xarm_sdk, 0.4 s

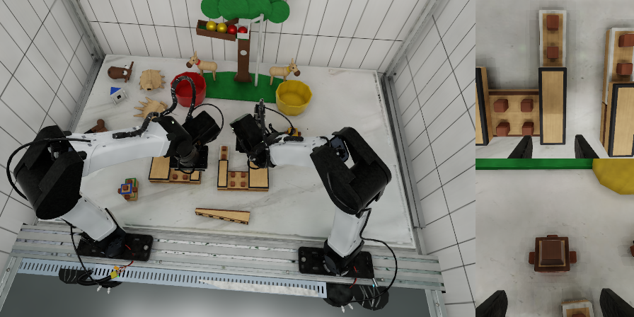R 366 -70 56, 70 -1 -71, -1 -100 0, 78. L 243 114 81, 26 1 -97, 5 -100 1, 37. Camera -147 -41 847, 48 3 -88, 7 -100 1
right.set_servo_cartesian([365.6, -70.1, 55.8, -179.7, -44.6, -0.9])
right.set_gripper_position(718)
left.set_servo_cartesian([242.7, 114.2, 80.6, 179.6, -15.2, 2.7])
left.set_gripper_position(345)

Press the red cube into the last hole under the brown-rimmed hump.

right.set_servo_cartesian([381.7, -67.6, 46.5, -179.4, -45.0, -1.0])
right.set_gripper_position(723)
left.set_gripper_position(333)
